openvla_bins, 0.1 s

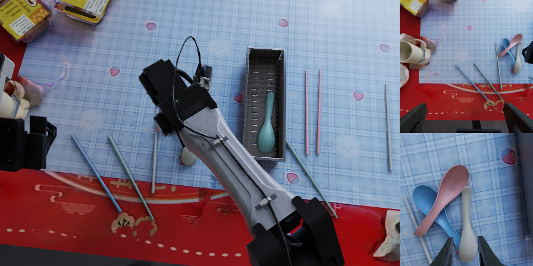R -11 -24 719, 10 0 99, 96 26 -10, 31. L -263 -5 473, 5 -18 98, 99 11 -3, 92. Camera 754, -1 -30 -95

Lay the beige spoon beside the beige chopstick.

129 129 129 127 128 128 86 128 128 128 128 128 128 255
